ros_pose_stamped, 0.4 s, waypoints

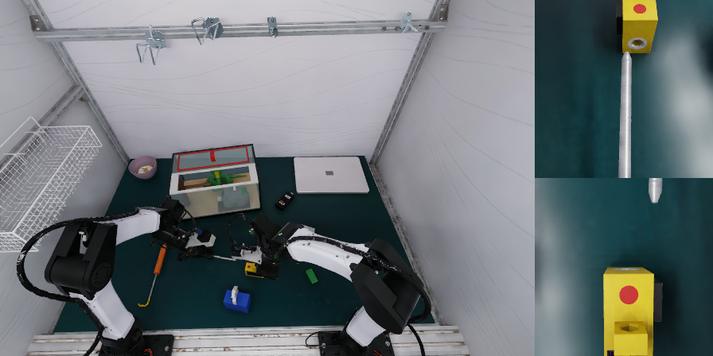R 203 -43 63, 7 35 -94, 98 -19 0, 3. L 255 126 55, -16 -75 -64, -98 21 0, 16. Camera -129 -75 856, 67 0 -74, -2 -100 -2
right_pose: {position: {x: 0.2032, y: -0.0431, z: 0.0627}, orientation: {x: -0.758, y: -0.627, z: -0.139, w: 0.113}}
right_gripper: {position: 0.0026}
left_pose: {position: {x: 0.2553, y: 0.1261, z: 0.0549}, orientation: {x: 0.571, y: -0.705, z: 0.265, w: 0.328}}
left_gripper: {position: 0.0161}

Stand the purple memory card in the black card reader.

right_pose: {position: {x: 0.2031, y: -0.0442, z: 0.0859}, orientation: {x: -0.758, y: -0.627, z: -0.139, w: 0.113}}
right_gripper: {position: 0.0000}
left_gripper: {position: 0.0000}
